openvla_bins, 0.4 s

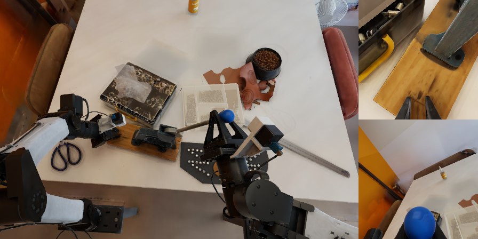R 85 -7 446, -18 -92 34, 84 4 54, 25. L -237 52 783, 54 15 83, 30 89 -36, 21. Camera 779, 1 -38 -93

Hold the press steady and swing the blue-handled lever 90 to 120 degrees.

143 136 140 126 105 138 57 128 128 128 128 128 128 53
